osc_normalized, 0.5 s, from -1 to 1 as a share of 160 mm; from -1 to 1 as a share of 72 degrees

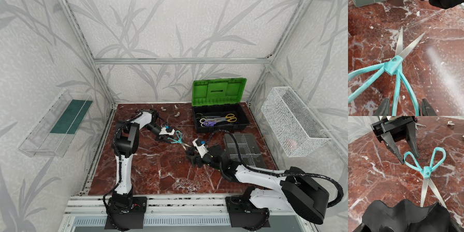R 238 -35 127, 57 70 -44, 71 -68 -18, 77. L 342 82 84, -29 -76 -58, -93 37 -2, 33. Camera -111 52 879, 63 1 -77, 0 -100 -1

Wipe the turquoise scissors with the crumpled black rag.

[-0.007, -0.403, -0.327, -0.449, 0.329, -0.037, 0.21, -0.031, 0.009, -0.330, 0.014, 0.061, 0.003, 1.00]
